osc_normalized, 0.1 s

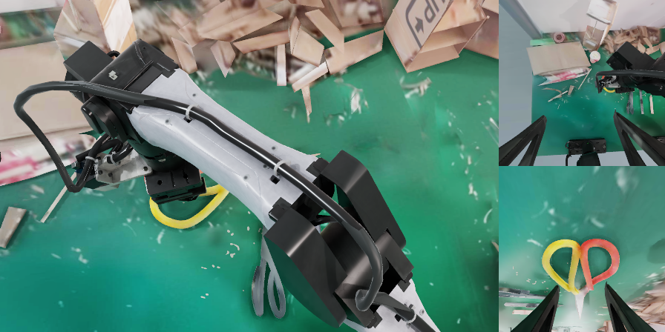R 345 78 47, 4 -13 -99, 99 15 2, 60. L 270 267 313, 49 -2 -87, -1 -100 1, 92. Camera 53 14 803, 36 -3 -93, -7 -100 0

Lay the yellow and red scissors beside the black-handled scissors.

[0.000, 0.000, 0.000, -0.001, 0.002, 0.005, -0.29, 0.000, 0.000, 0.000, 0.000, 0.000, 0.000, -1.00]
